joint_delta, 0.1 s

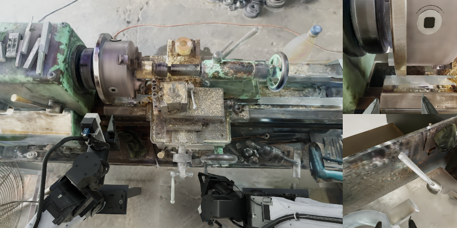R joints 88 73 25 -13 29 -90, 90 -56 954, 49 41 -77, 3 87 49, 22. L joints -38 22 14 -9 -37 -10, 241 252 1103, 97 0 -23, 0 -100 1, 39. Camera 63 45 1709, 31 2 -95, 2 -100 -1

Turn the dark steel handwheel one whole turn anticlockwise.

R503501503501504503501 L500500500500500500501
